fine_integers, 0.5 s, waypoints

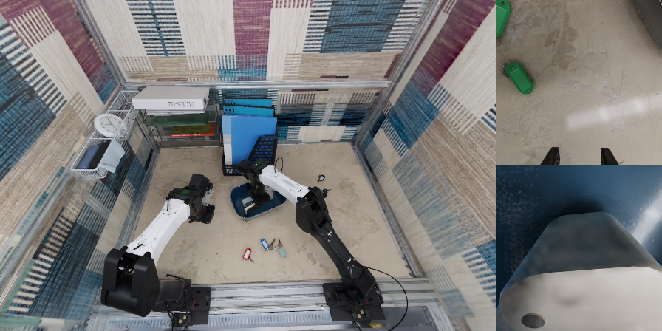R 379 18 22, -1 0 -100, -89 -45 2, 53. L 269 235 110, 23 -6 -97, -25 -97 0, 35. Camera -96 68 892, 62 -1 -78, -3 -100 -1
37890,1785,2200,26657,-16401,-156,5291,26870,23503,11015,30602,-3920,3737,3454

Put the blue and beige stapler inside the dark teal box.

38014,1842,2541,26675,-16412,-146,7572,26877,23501,11021,30601,-3928,3739,3502
